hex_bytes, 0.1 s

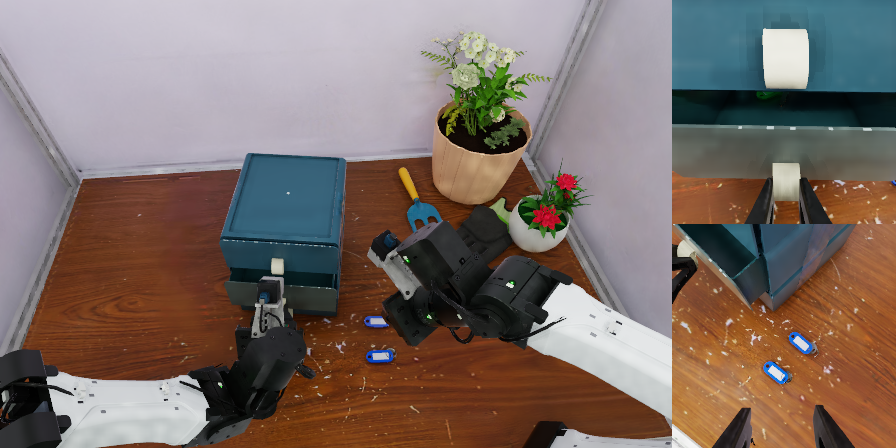R 93 606 350, -36 83 43, 77 0 64, 38. L -94 672 384, 6 35 94, 100 -1 -6, 18. Camera 776, 0 76 65, 100 0 0

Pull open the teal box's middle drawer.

8008008008008008009577C97F776B800800800FFF
